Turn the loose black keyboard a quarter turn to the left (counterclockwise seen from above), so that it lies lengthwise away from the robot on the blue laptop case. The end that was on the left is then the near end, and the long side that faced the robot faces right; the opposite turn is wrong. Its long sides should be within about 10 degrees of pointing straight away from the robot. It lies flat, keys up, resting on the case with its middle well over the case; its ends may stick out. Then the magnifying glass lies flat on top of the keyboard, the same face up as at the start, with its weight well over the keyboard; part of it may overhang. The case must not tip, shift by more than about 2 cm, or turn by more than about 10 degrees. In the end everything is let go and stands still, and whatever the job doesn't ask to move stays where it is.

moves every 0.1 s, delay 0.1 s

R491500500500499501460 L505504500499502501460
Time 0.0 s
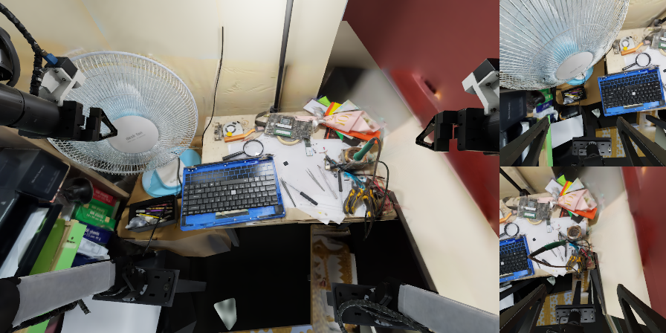C559 R590581311504589546600500490093 L410581322503589545600501493093

R481500499500497501460 L509509499498504501460
R468500498499495502460 L515515499496506502460
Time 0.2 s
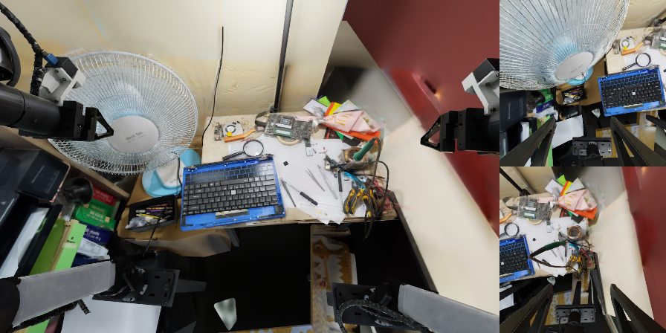C559 R589581311504589546600500491065 L410582322503589545600501492065

R459499496499494503460 L519519498495508502460
R468498494499497503460 L515513499497506502460
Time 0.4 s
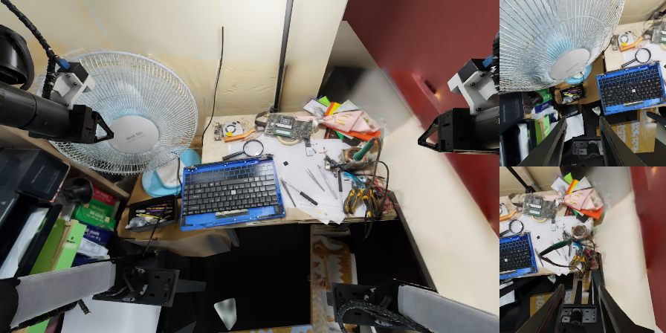C559 R583581312501589545600501496036 L413585322504591542599501488036

R468498492499498503474 L515514499497506502473
R466499491498498503492 L516515499497506503490
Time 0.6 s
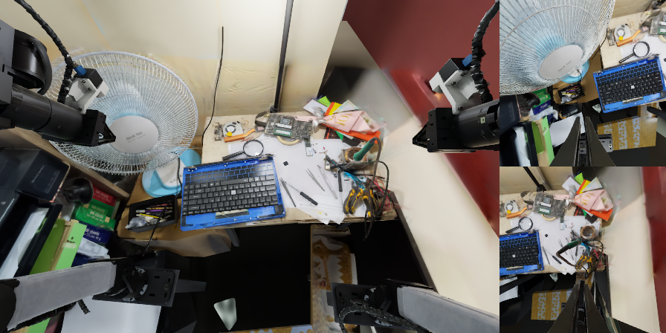C559 R577581312498589546600503500004 L416588322506592540599501484005

R457499491498496504500 L520519498495508503500
R469499491498498503500 L515514498496505502500
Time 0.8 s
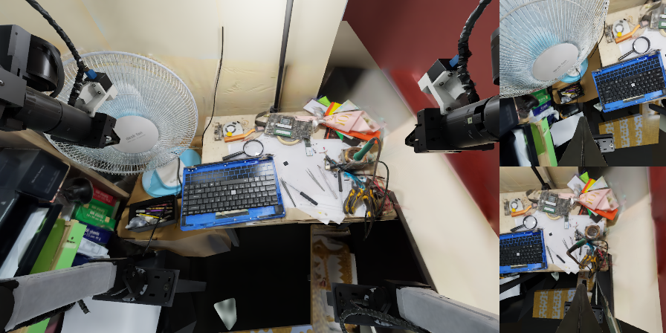C559 R571581312495589545600504503000 L419590322506593537598502479000

R471501491498499503500 L514514499496505502500
R469503491497499502500 L515517500495505503500
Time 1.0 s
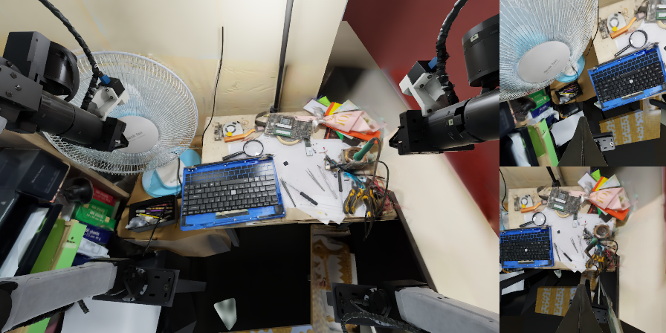C559 R565581311492590544600506507000 L422592322507593536597502475000

R461505491497497502500 L520523500494507503500
R472506493497499502500 L514518500495505502500
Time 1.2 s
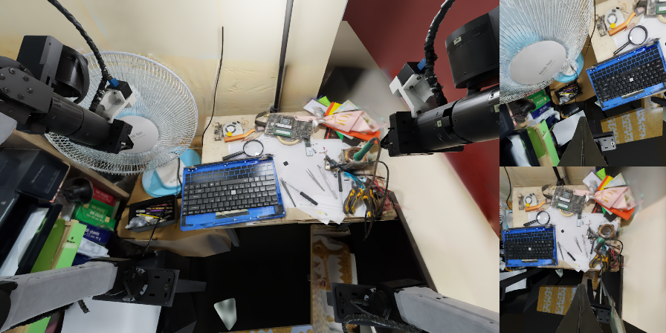C559 R559581310489590543599507510000 L425595322507594533596503471000

R475512494496500501500 L514519501495504502500
R473517496495500500500 L515519501495505503500
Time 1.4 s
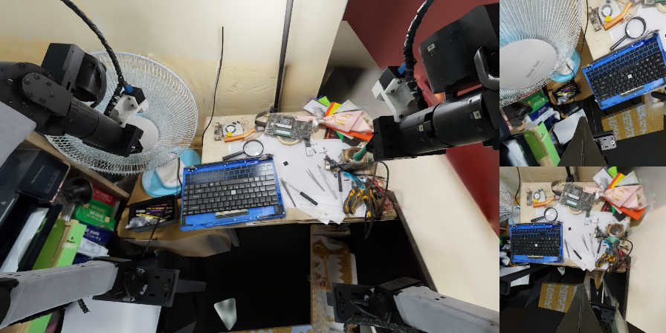C559 R553582309487590541599508512000 L428598322508595530594503467000

R464521496494498500500 L521524501494507503500
R473515499496499500500 L515519501495505503500
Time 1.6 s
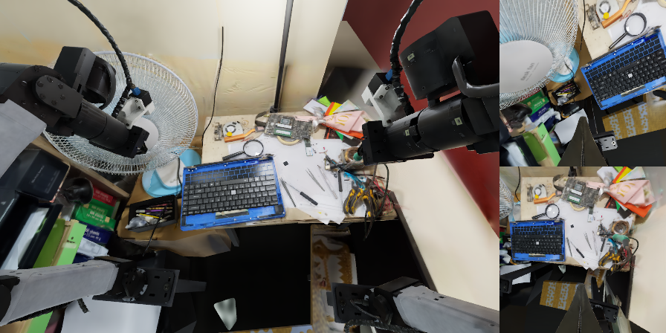C559 R548585307486591539599509514000 L430600322507596528593504464000

R477518500496501499500 L514519502495504502500
R477522499495501499500 L514520503496504503500
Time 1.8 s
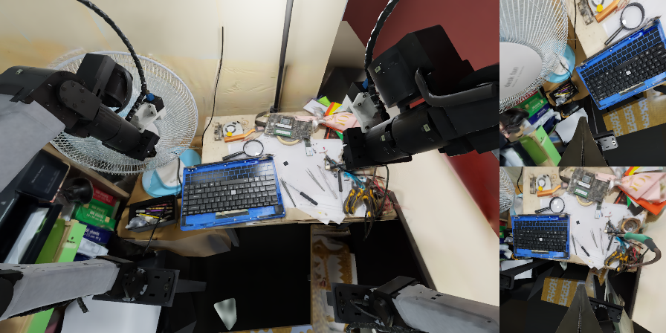C559 R543587307485592535598509516000 L433604322507596525592503460000

R470529496494499498500 L518525502494506503500
R478523498495500498500 L514521501495504503500
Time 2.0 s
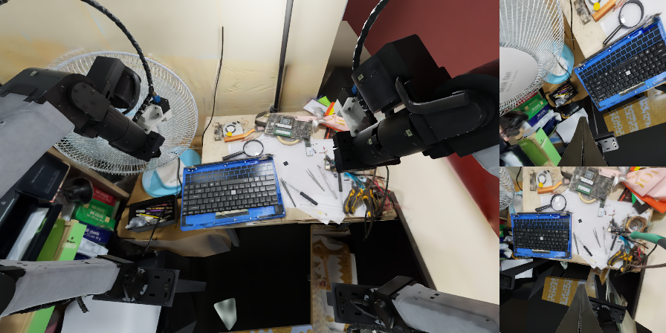C559 R539591306485593533598509517000 L436606323507597523590504457000

R480524499495501498500 L513520503495504502500
R479525499495501498500 L514521503496504502500
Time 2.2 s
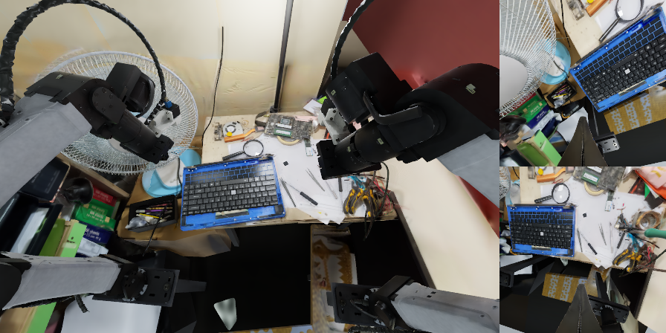C559 R535595306486595529598509519000 L439610323507598520589503454000

R474532497494499497500 L517525504494505503500
R480526497495500498500 L513521502495504503500
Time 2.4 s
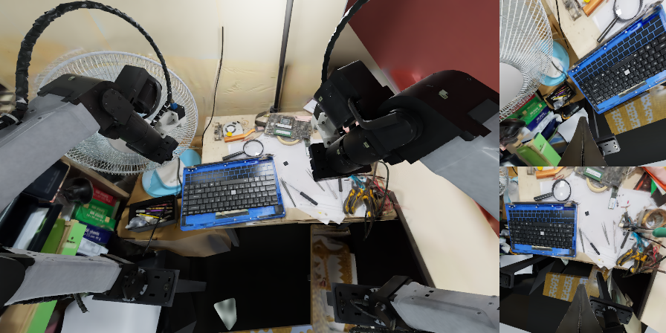C559 R531599305487596526598508519000 L441612324507598519588503452000

R481525498495500498500 L512521504495503503500
R479526498495500498500 L512521504496504503500
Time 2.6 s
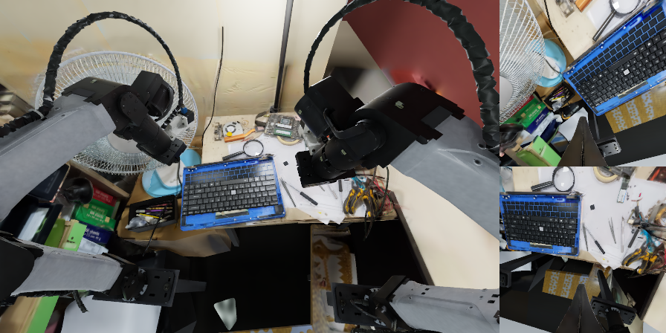C559 R527604304488597523598508520000 L444616325506598516586503449000

R473532496493499497500 L516526505495505503500
R480528496494499497500 L512521503495504503500
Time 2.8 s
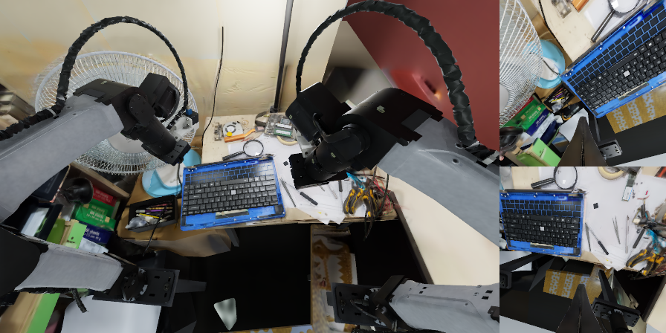C559 R524607304488597521597508521000 L446619326506599515585503447000

R480527495494500497500 L512522503495504503500
R479527495494500498500 L512522503495504503500
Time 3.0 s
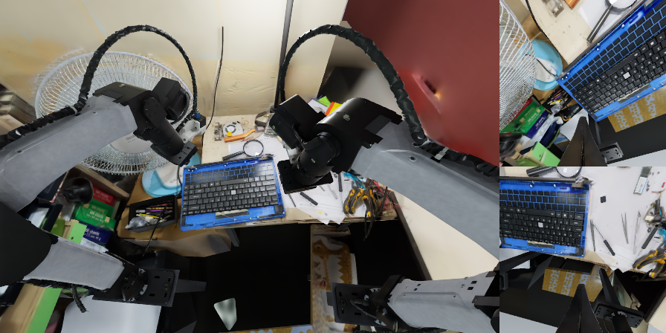C559 R520613304490598517597506522000 L448622327505599512584502445000

R474533493492499498500 L516525505494505503500
R481528494493499498500 L512520504495504502500
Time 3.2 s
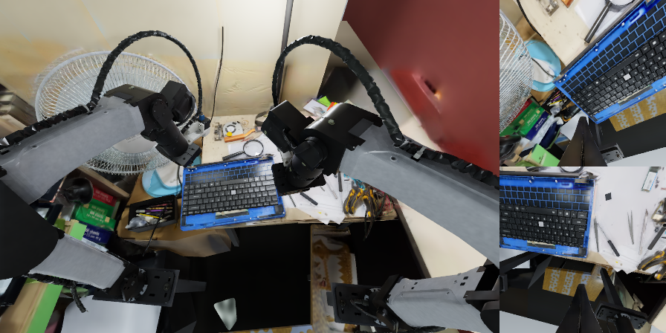C559 R517616304491598515597506523000 L450626328505599510583502444000

R482529494493499498500 L512518505496504502500
R481530494493499497500 L513517507497505502500
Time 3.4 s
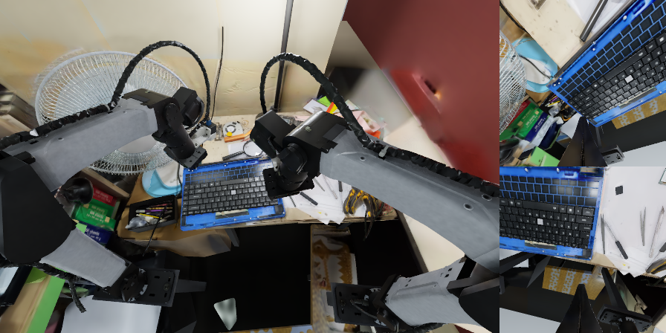C559 R513621303492599512597505524000 L452630329503600506582501442000

R477538493492499496500 L516522508496506502500
R482530494493499497500 L512518505496505502500
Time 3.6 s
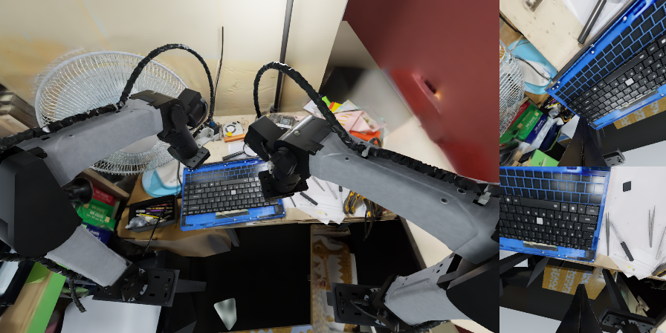C559 R511626303494599509597504524000 L454633330503600506581501441000

R486527495495500498500 L508518504497503502500
R489522497496501498500 L506514504498502502500
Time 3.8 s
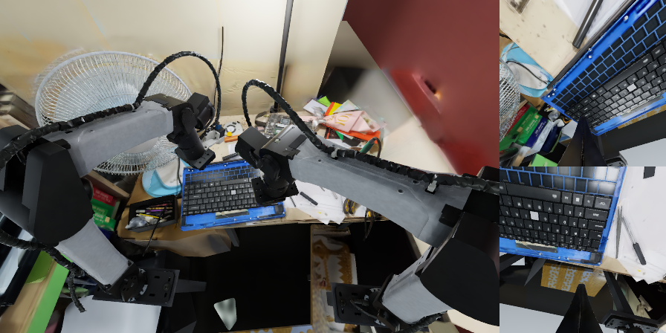C559 R507632302496600505597503525000 L456637331502600504579501439000

R489525497496501497500 L506515504497502502500
R491526495495500496500 L505517502496502502500
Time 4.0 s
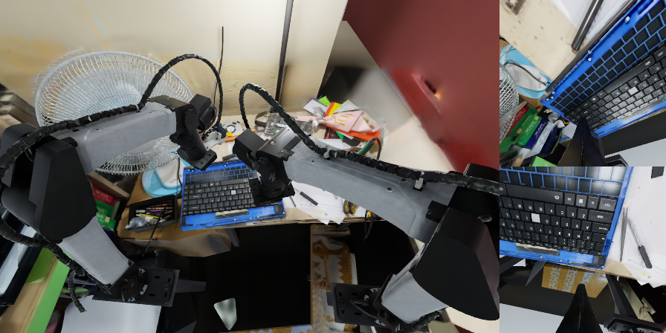C559 R506635303496600505597503525000 L457639332502600503579501439000

R494518496496500498500 L504512501497502501500
R495512496497501499500 L503508500
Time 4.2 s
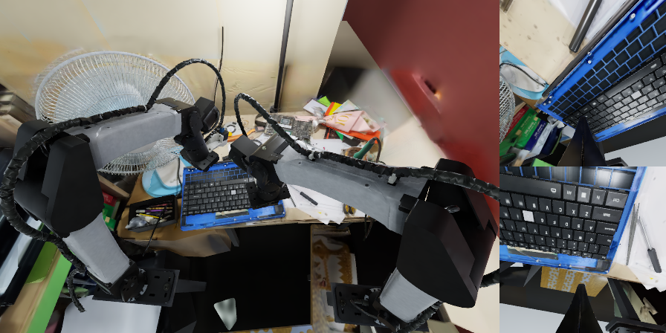C559 R504639302498600502597501525000 L457642332501600502579500438000

R496510496497501499500 L502507500
R497512495497501498500 L501508499497501502500
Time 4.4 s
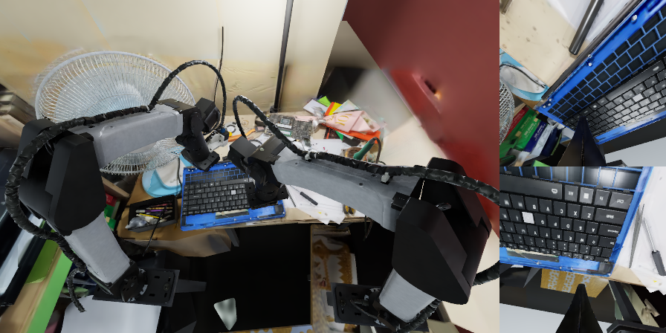C559 R504640303497600503597502525000 L458643333501600503579500438000

R497513494496500497500 L501510497496501502500
R498512494496500497500 L500511496496501503500
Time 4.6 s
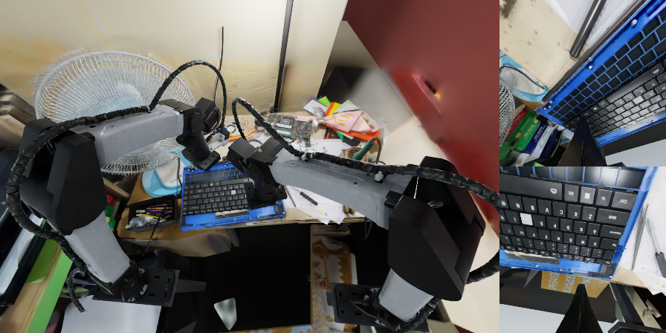C559 R503642303498600502597502524000 L458644334501600503579500438000

R498512494496500497500 L501509497497501502500
R497510495497500498500 L501508498497501502500
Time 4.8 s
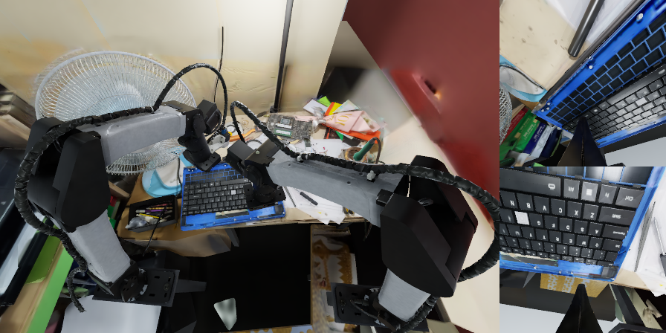C559 R503644303499600501597501524000 L458645334501600502579500438000

R497507496497500498500 L500506497497501502500
R498504496 L500505496497501502500
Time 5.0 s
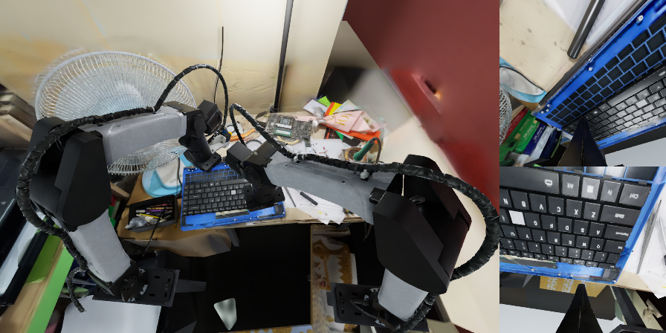C559 R503645303500600501597500524000 L458646334501600502578500438000

R499502496 L500503496497501502500
R499500496 L500502496497501501500
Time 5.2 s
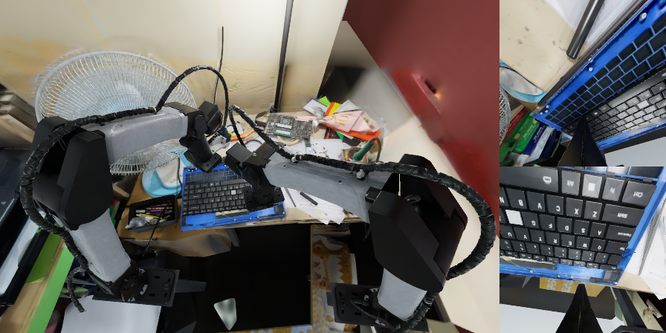C559 R503646302500600500597500524000 L458646334501600501578500438000

R499499496 L500502496497501501500
R499499496 L500502496497501502500
R499500496 L499502496498501502500
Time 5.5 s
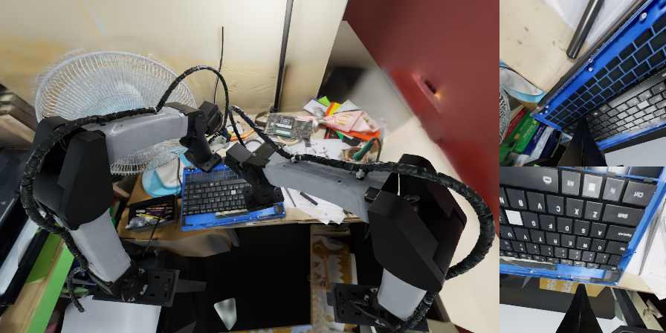C559 R502646303500600500597500524000 L458647334501600501578500438000

R501500496 L499501496
R502500497 L499499497
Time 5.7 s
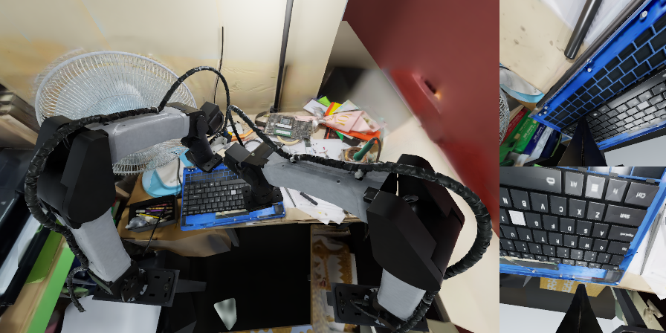C559 R502646302500600500597500524000 L459647334500600500578500438000

R502500498 L498500498
L499500499
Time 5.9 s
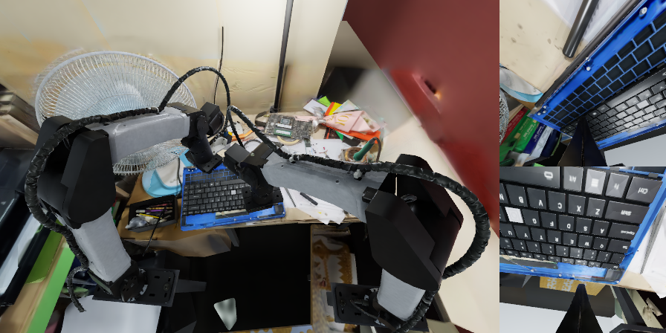C559 R502646302501600499597499524000 L458647333500600499578500437000

hold
hold
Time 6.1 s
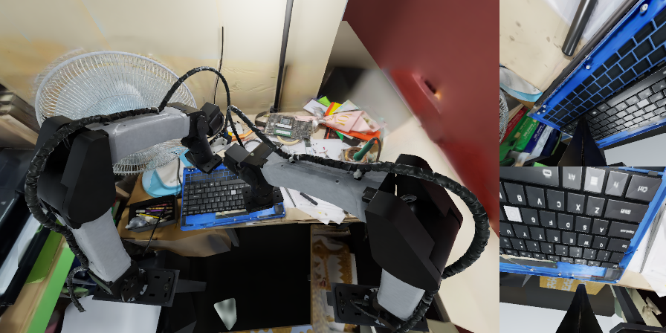C559 R502646302501600499597499524000 L458647333500600499578500437000

hold
R499506499 L502508499
R499514497 L504518498
R499520497 L504524498
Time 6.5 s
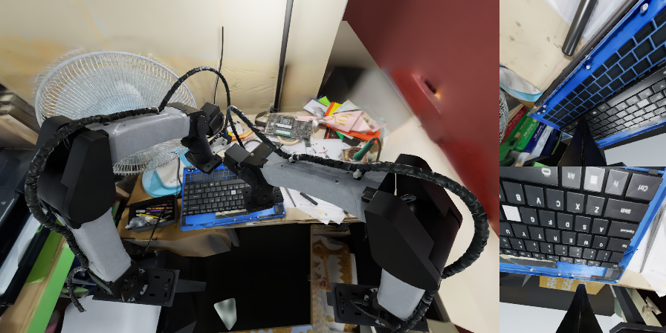C559 R502646302501600498597499524000 L459647333500600499578500437000

R500525497 L502527497
R500523498 L500521499
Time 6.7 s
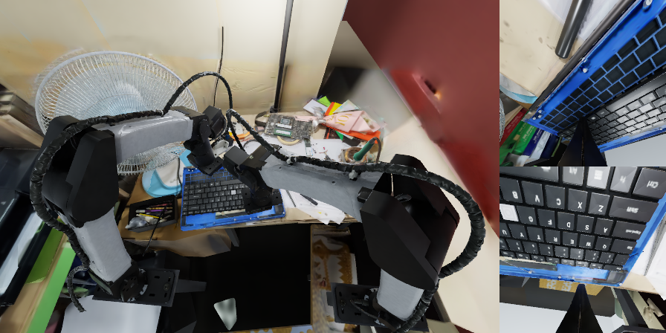C559 R502649301501600498597499524000 L459651332499600499577500436000

R500519499 L500516500
R499514505 L501512496
